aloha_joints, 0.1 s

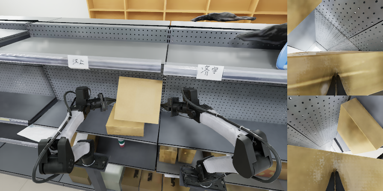R joints 31 61 47 -12 -26 102, 260 -65 249, 46 80 -39, -53 -10 -84, 0. L joints 12 42 33 -11 63 -114, 240 205 265, 61 -78 -14, 59 32 74, 0. Camera -399 -72 791, 80 14 -59, 17 -99 0
[0.204, 0.725, 0.578, -0.187, 1.096, -1.994, 0.00, 0.544, 1.068, 0.826, -0.208, -0.458, 1.784, 0.00]

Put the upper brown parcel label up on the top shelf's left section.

[0.076, 0.516, 0.437, 0.013, 1.128, -2.043, 0.00, 0.601, 0.751, 0.584, -0.016, -0.478, 1.699, 0.00]
